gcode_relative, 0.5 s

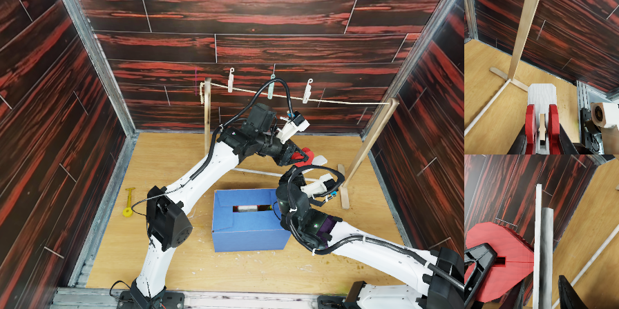R 331 -135 272, 96 -24 -17, -26 -41 -88, 37. L 355 -143 325, 3 -91 -41, -90 -21 39, 27. Camera -101 53 893, 63 2 -78, 3 -100 0

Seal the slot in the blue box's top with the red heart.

T1 G91 G1 X-37.8 Y-1.9 Z1.6 A-1.2 B0.6 C-2.4 S40.4
T2 G91 G1 X-1.9 Y10.0 Z-4.4 A1.5 B-1.2 C-1.1 S16.7
